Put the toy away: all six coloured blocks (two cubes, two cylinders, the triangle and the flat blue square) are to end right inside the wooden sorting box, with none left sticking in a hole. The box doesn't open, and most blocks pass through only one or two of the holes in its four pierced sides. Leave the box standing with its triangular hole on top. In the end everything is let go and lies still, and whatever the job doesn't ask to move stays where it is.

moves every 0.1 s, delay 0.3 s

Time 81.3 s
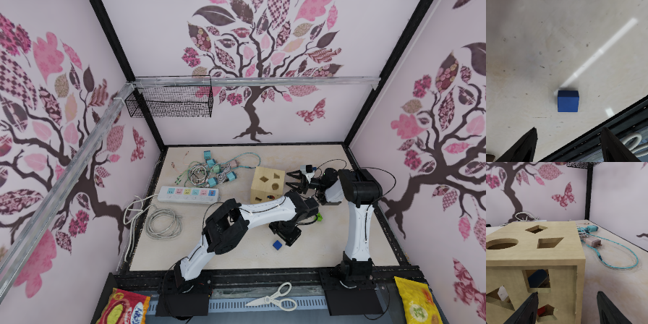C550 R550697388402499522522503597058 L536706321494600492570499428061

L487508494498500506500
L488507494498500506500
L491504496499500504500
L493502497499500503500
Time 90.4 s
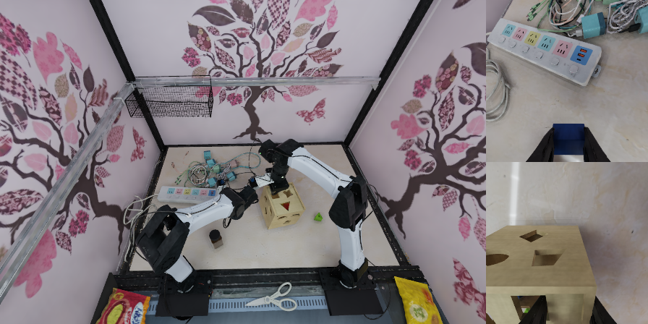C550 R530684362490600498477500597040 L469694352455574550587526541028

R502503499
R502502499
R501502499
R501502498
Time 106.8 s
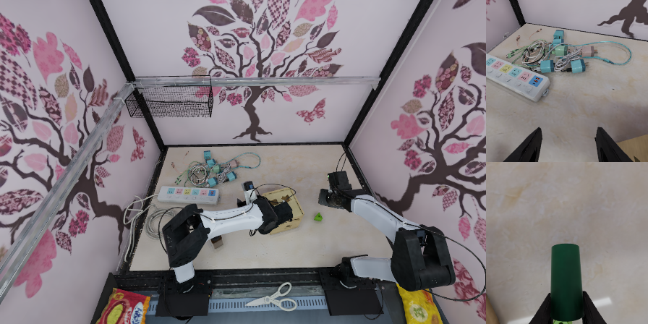C550 R590701361507586550597506476028 L495679352462548579591506541052

R485475469499505493490 L458498500502492496500
R492476479501505494490 L468498499502494496500
R496477478502505494490 L469497499502493496500
R495477475503503493490 L468498500502492496500
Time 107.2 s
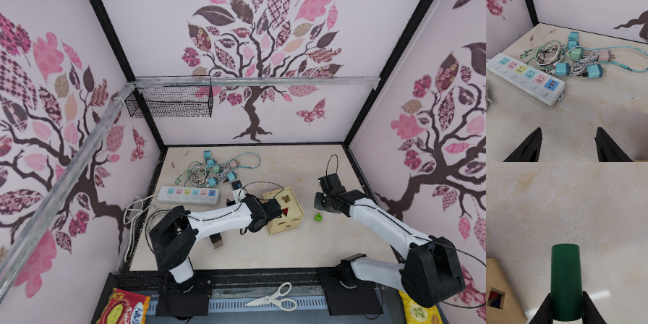C550 R584697355509587548597504475028 L487678352457548577589505546052

R487473470504500492490 L458500499502490497500
R494476480504501493490 L467499498502492496500
R497476480506502493490 L471498498502492496500
R496477478507500492490 L469499499502491496500
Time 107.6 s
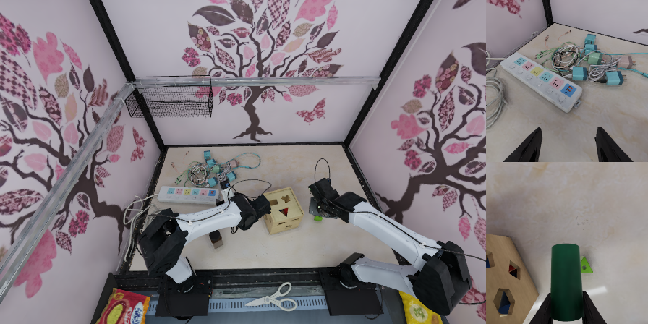C550 R575692345510587548598501479028 L474678352450548572583505555052

R488473473509496492490 L461501498501489497500
R486472473511494494490 L465501497502490497500
R488473474513494495490 L475500498502493497500
R493476477513495495490 L483501498502495497500
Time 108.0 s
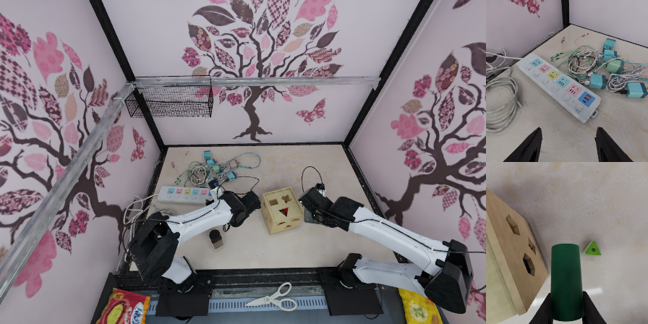C550 R567688337509586551599497487028 L463678352443548566577504564052

R490483478514495497490 L489500499502497497500
R487490478515493499490 L494500499502499497500
R490494483515495499490 L497499499502500497500
R493505487515496500490 L498500499
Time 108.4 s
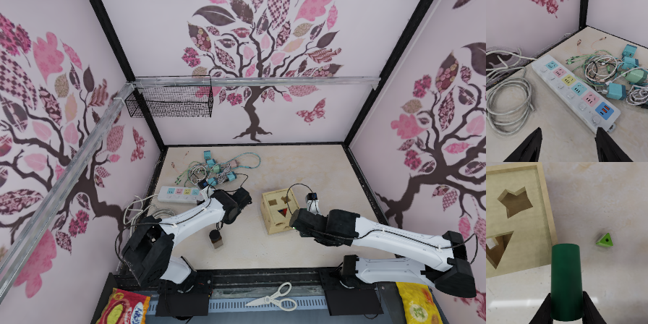C550 R559684327503581559600495501028 L455678352437548561571503571052

R495515490516497500490 L498500499
R493517491516496501490 L498500499
R489520493515497503490
R487519497515498506490
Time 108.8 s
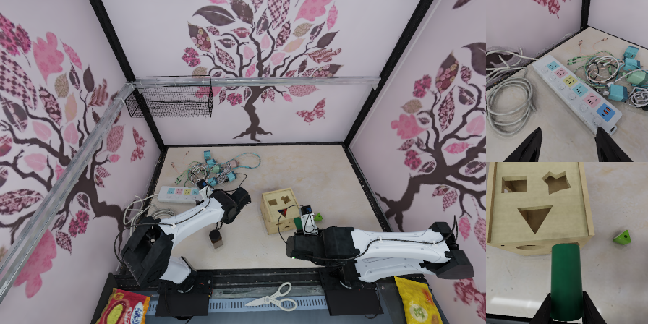C550 R552685317493576565599497513028 L454678352437548561570502571052

R488519499514498506490
R490512502513499506490
R490506508511500506490
R490503512511500505490
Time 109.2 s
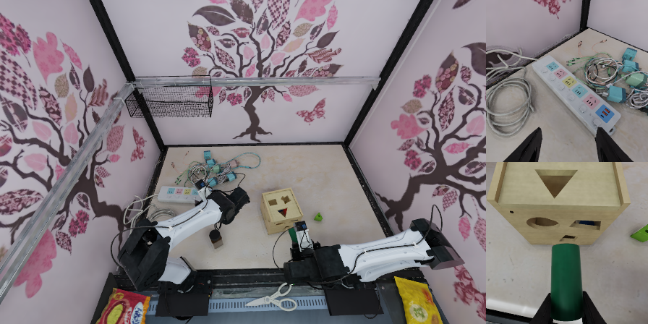C550 R548696311487571569598497521028 L454678351438548562570500571052

R492502514511499504490
R494501514511499502490
R496499514510499500490
R498496516509500499490
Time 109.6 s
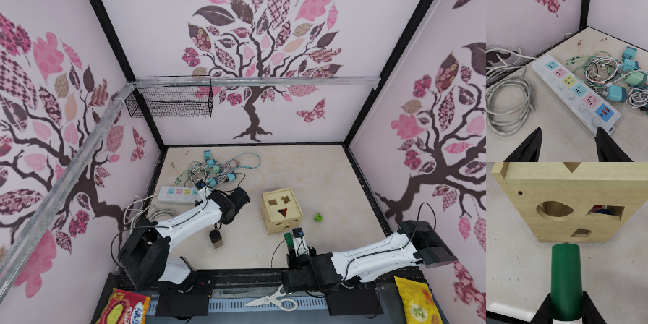C550 R544702310482567572597502523028 L454678351438548562571500571052

R500494517509500498490
R501493518509500497490
R502492518509500497490
R503492516508500497490
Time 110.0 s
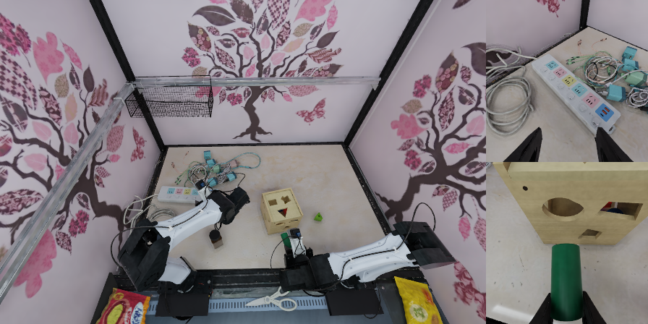C550 R542705312479566572597505524028 L454678351438549562571500571052

R505492513508500496490
R505492510508500496490
R506492509508500497490
R507492509507501497490
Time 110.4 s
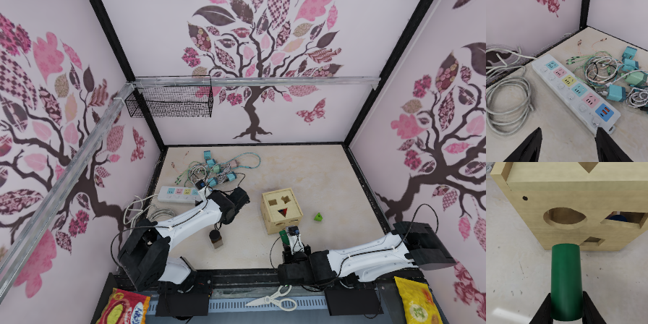C550 R541705314478565573597505524028 L454678351438549562571500571052

R507492509507501497490
R506491509507501497490
R506493507505501498490
R505496504504501498490
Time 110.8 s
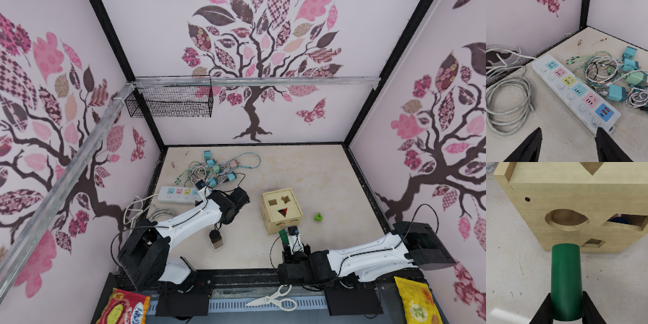C550 R540705315478564574597504526028 L454678351438549562571500571052

R503498502
R502500501
hold
hold
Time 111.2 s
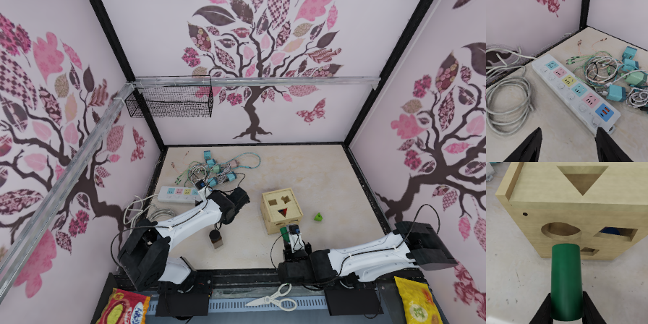C550 R541703317479561577597501525028 L454678351438549562571500571052

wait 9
R497500500
R496500502499502501490
R493499504500503502490
R490497505500503503490
R488494504500503505490
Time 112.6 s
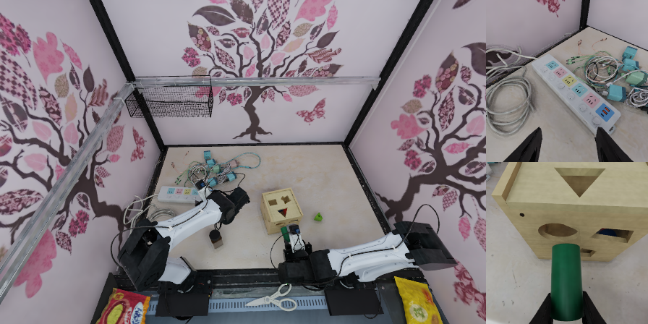C550 R542703317481560578597499525028 L454678351438549562571500571052

R486492504500503506490
R486492505500503506490
R488493504500503506490
R489493502500502505490
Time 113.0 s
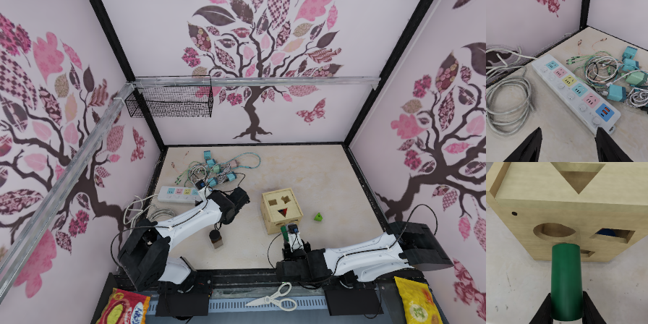C550 R542704318484560578597497522028 L454678351438549562571500571052

R491493501500501505490
R491493501500501505490
R492494501500501505490
R492494501500501505490
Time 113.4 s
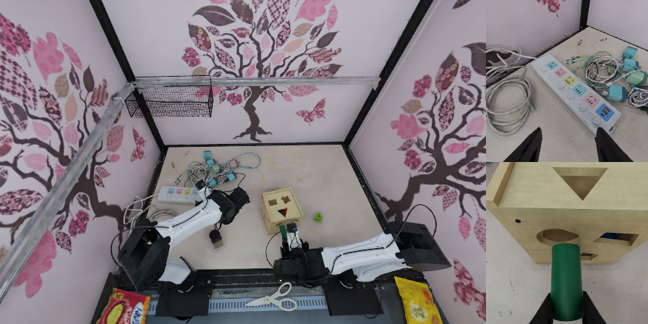C550 R541704319485560578598498521028 L454678351438549562571500571052

R493494501500501504490
R495496500
R498498500
hold
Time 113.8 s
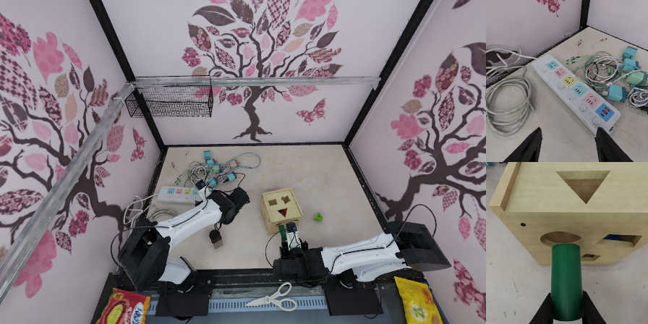C550 R540703319484560578598500520028 L454678351438549562571500571052

hold
hold
R500500501
R499500502
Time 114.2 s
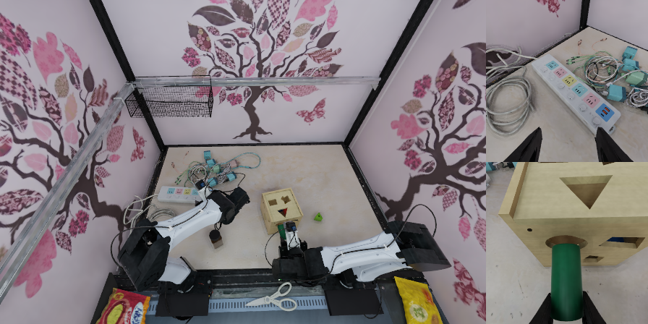C550 R539702319483560578598502519028 L454678351438549562571500571052

R499500503
R498500504
R498501504
R498502504
R499502504
R499502504500498498490
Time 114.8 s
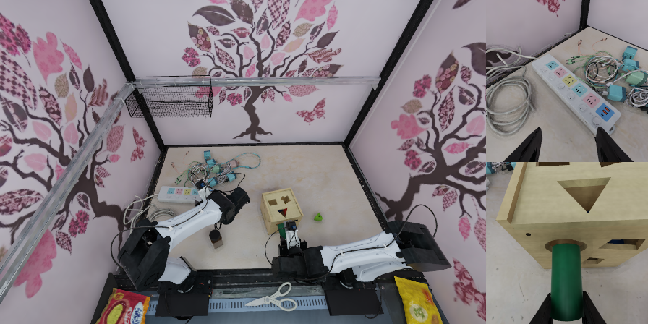C550 R538702320483559579598504518028 L454678351438549562571500571052

R500502504500498498490
R500502503500498498490
R500503502
R501503501
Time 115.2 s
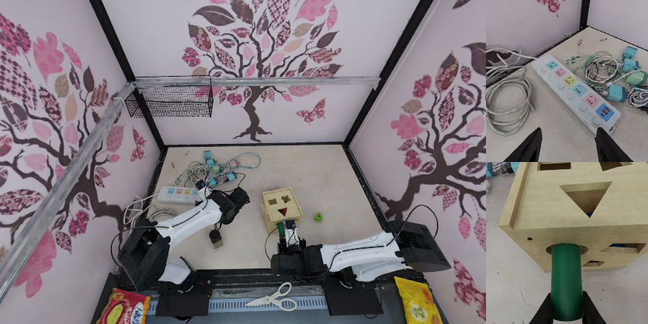C550 R538702322483559579598504518028 L454678351438549562571500571052

R501503500
R502503500
R502503500
R502503500
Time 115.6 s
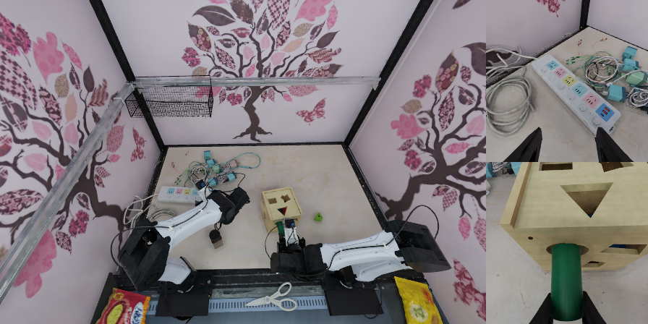C550 R537702322483559579598504518028 L454678351438549562571500571052

R502502500
R502502499
R502501499
hold
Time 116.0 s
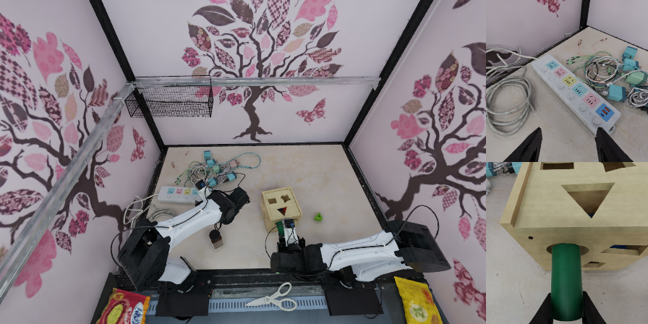C550 R537702322483559579598503519028 L454678351438549562571500571052

hold
hold
hold
hold
R500501500
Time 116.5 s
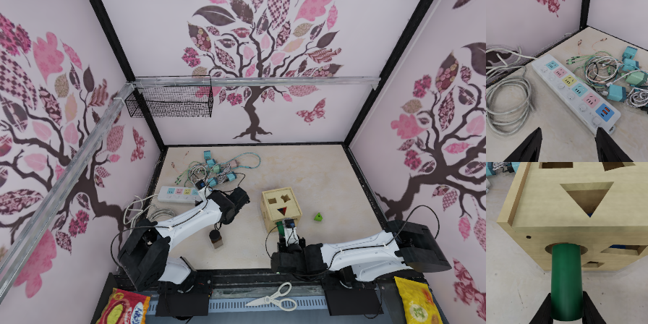C550 R538702323483559579598503519028 L454678351438549562571500571052

R500501501
R499501503499501499490
R499501504
R498500504
R497500504500501499490
R496499503
R496499502
R496499502
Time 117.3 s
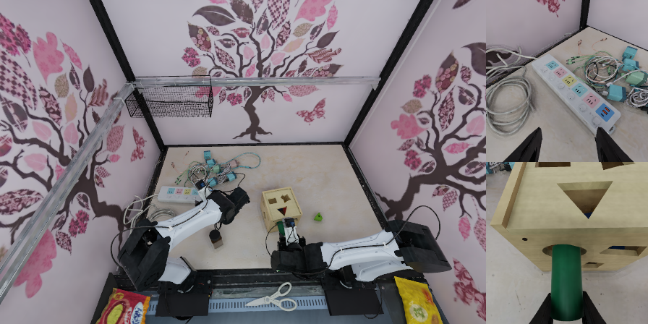C550 R538703323484560579598502519028 L454678351438549562571500571052

R496499502
R496499502
R496499501
R497499500
R498499500
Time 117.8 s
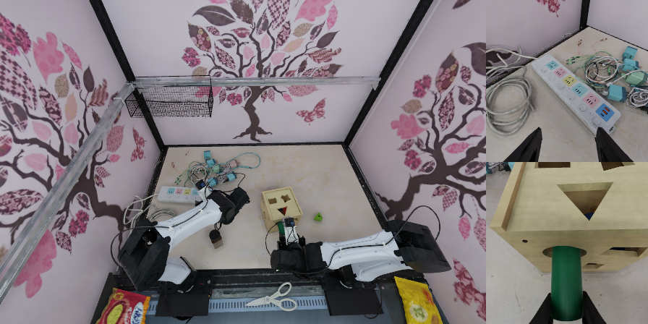C550 R538703324484560579598502518028 L454678351438549562571500571052

hold
hold
hold
R498499502
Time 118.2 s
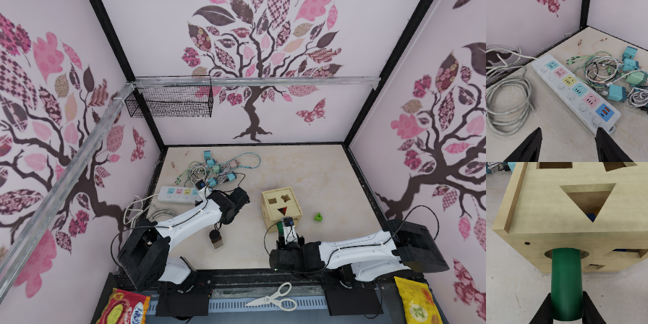C550 R537703324485560579598502518028 L454678351438549562571500571052

R498499504
R498498508
R497498511
R496497514
R495497514
R495497511500498502490
R495498507500497502490
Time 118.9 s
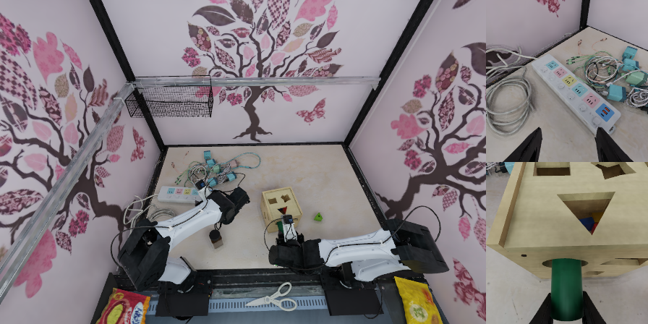C550 R538702327486560579599500517028 L454678351438549562571500571052

R495498503500497502490
R496499501499498503490
R497500499499498503514
R498500499499499503512
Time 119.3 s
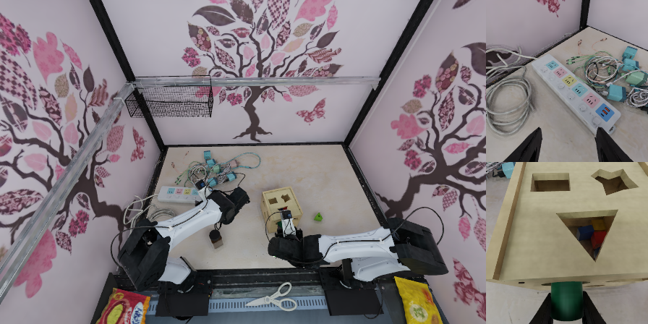C550 R537701331487559579599500517028 L454678351438549562571500571052

R497500499499499503511
R498500499499499503500
R499500499499499503500
hold
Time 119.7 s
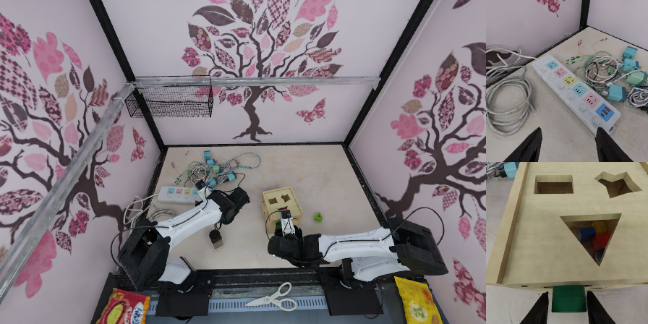C550 R537701331486559579598499518039 L454678351438549562571500571052

R502502495
R503502492
R504500487
R506499482
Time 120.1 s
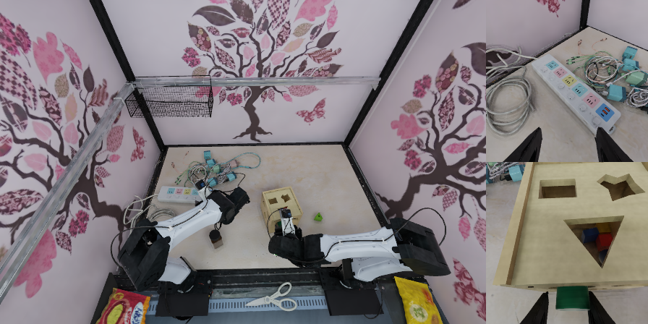C550 R536701331483559579598503519039 L454678351438549562571500571052

R507498482
R508496486501503499500
R508495494503504499469
R506493499503504500469
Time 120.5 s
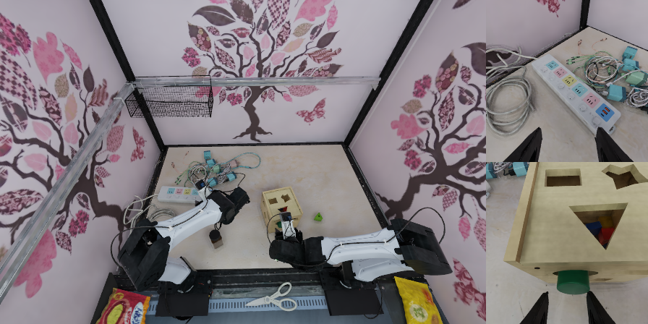C550 R535701328482560578598503521039 L454678351438549562571500571052

R503491502504504500484
R502491503504503500500
R501491503504503500500
R501491503504502500500
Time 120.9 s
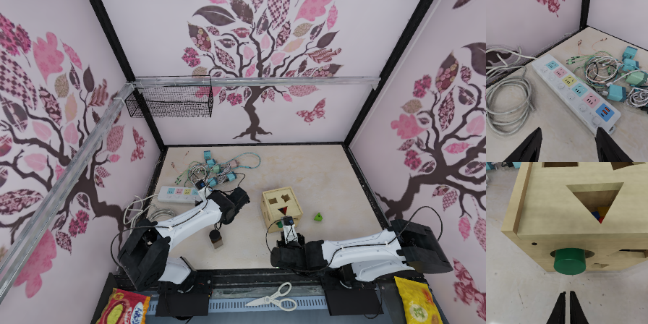C550 R537702324483562576598502520007 L454678351438549562571500571052

R500493502503502500500
R501496501
R500498504
R500500508
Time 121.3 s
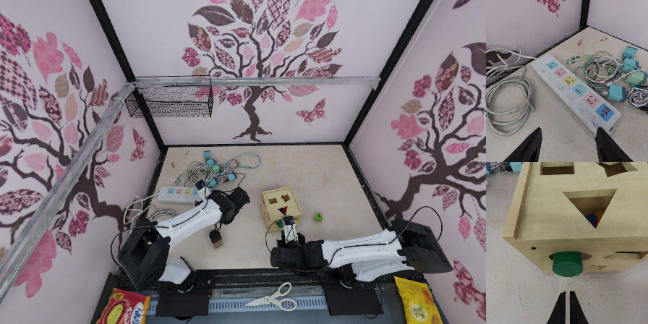C550 R537701324484561578598502519007 L454678351438549562571500571052

R498502513
R496502516
R495503514
R493505511499497500500
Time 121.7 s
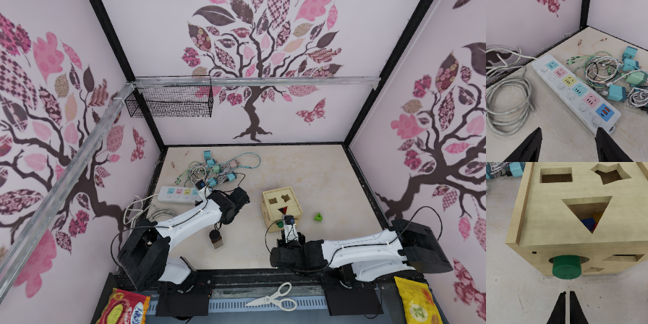C550 R537700324484559579598502518007 L454678351438549562571500571052

R493507509498496499500
R494509509498496499500
R495511507497496499500
R495512506497496499500
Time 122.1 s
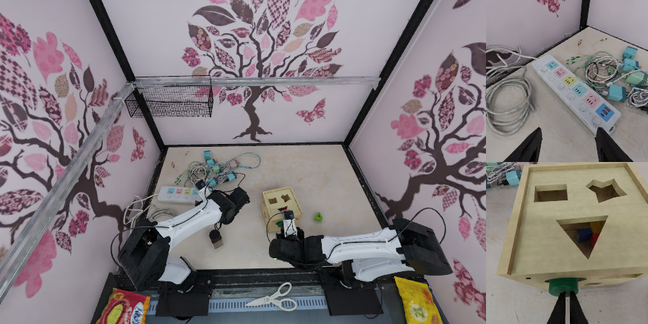C550 R537698330486557581599503516007 L454678351438549562571500571052

R495513506496496499500
R497513504496496498500
R498513501496496498500
R498512499497496499500
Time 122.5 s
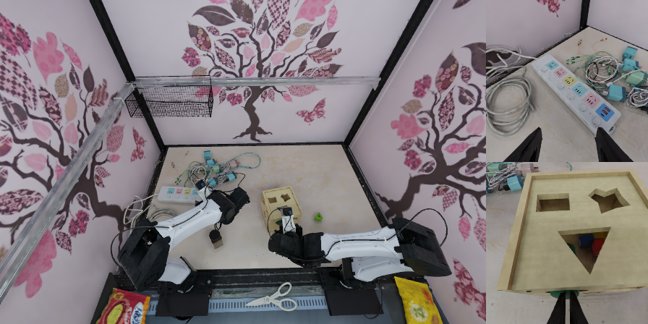C550 R536698333485556581599503516007 L454678351438549562571500571052

R498512499497497499500
R499512498497497499500
R499511498496497499500
R499510498497498499500
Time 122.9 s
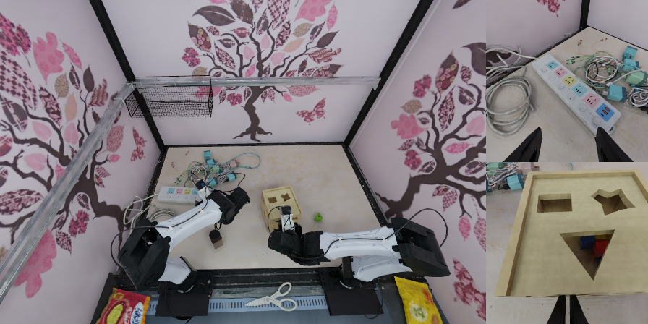C550 R536698334485557581599502517007 L454678351438549562571500571052

R499507499497498500500
R499504499
hold
hold
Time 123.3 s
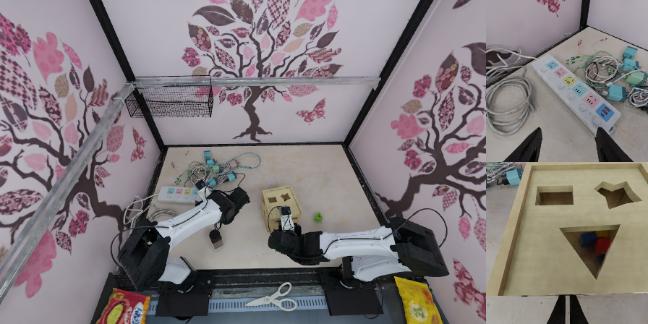C550 R536700334484558580598502518007 L454678351438549562571500571052

hold
hold
hold
R500498500
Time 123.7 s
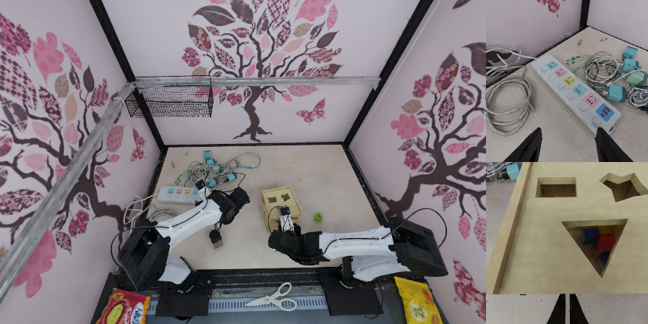C550 R535702333483560578598502519007 L454678351438549562571500571052

R500498500
hold
hold
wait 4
R501498496
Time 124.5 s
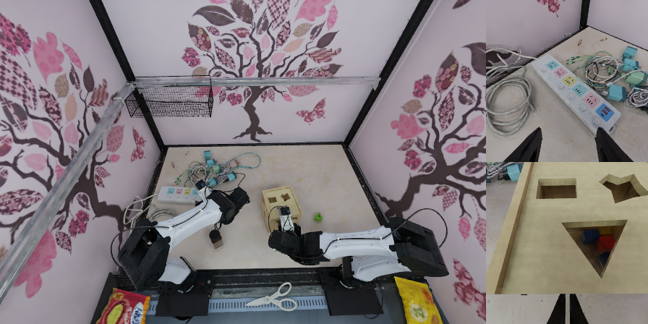C550 R535701333483560578598502519007 L454678351438549562571500571052

R502497492
R506492486500501499500
R509488480500501497500
R519479487496501493540
R527471496494501489540
R537465506489500484536
R544467510483498479515
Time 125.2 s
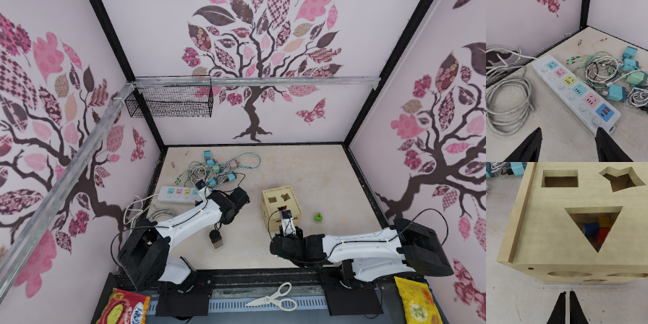C550 R536700328482562577598502521016 L454678351438549562571500571052

R549473511478495476508
R551479508474493476500
R550490504472491480500
R547498502472491485500
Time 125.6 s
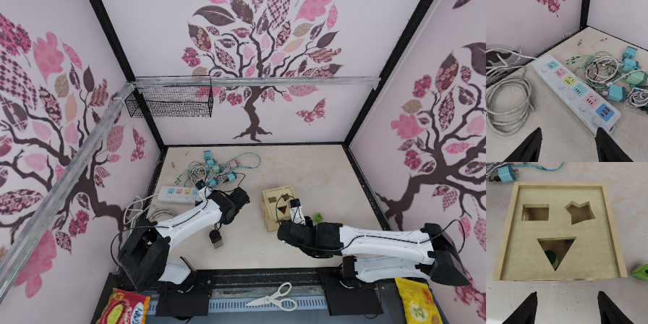C550 R544688331488567574598498517060 L454678351438549562571500571052

R536504498475490489500
R529512498477490495500
R525518500479491499500
R522521502481492501500
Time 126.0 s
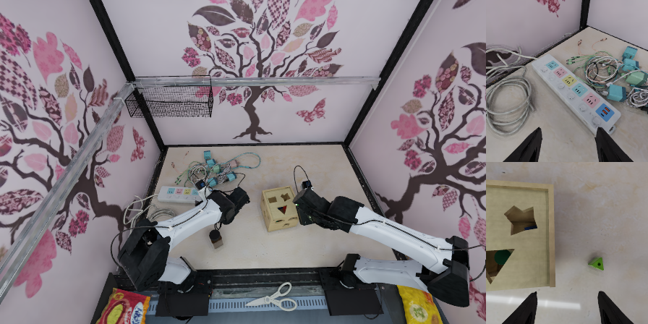C550 R563680339504583555598485516060 L454678351438549562571500571052

R519529503484493503500
R515538502485492505500
R514543504487493506500
R506532505491493506500
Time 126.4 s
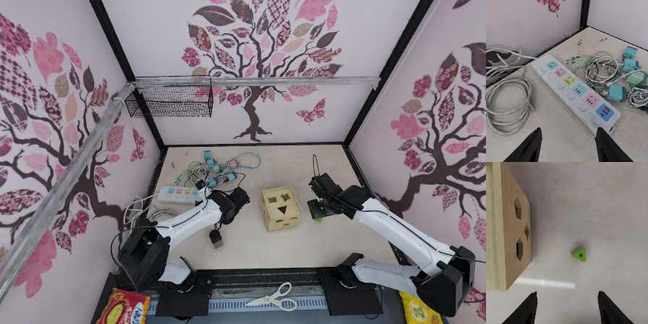C550 R573683341505591542597486517060 L454678351438549562571500571052

R501527507495493507500
R499524508497493507500
R501526507497495507500
R501524506497496506500
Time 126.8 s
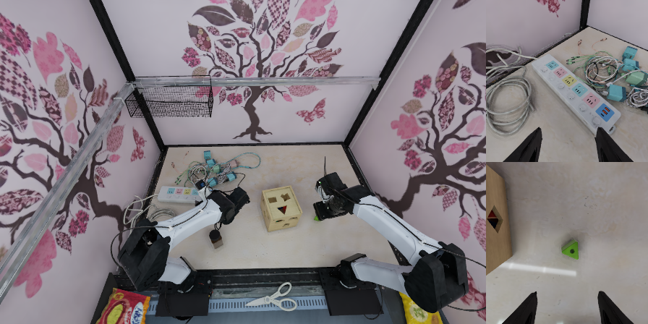C550 R582694341504596529598491518060 L454678351438549562571500571052

R499520505498496506500
R498516504498496505500
R497514503498496505500
R496514502498496504500
